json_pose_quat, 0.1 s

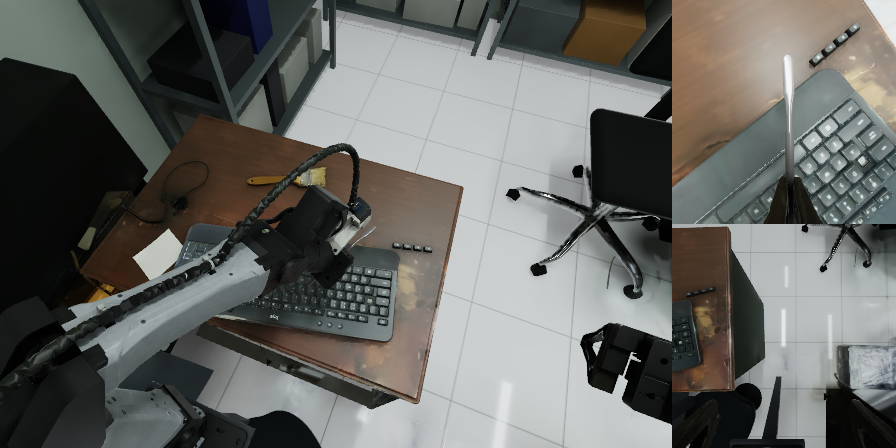R 273 -278 301, 47 0 -88, 0 -100 0, 93. L 356 93 92, 46 -23 -86, -44 -90 0, 6. Camera 108 1 705, 44 17 -88, 36 -93 0
{"right": {"position": [0.273, -0.278, 0.301], "rotation": [0.001, -0.970, 0.000, -0.241], "gripper": 0.093}, "left": {"position": [0.356, 0.093, 0.092], "rotation": [0.061, 0.939, -0.220, 0.259], "gripper": 0.006}}

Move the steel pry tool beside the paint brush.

{"left": {"position": [0.376, 0.100, 0.088], "rotation": [0.077, 0.927, -0.289, 0.226], "gripper": 0.000}}
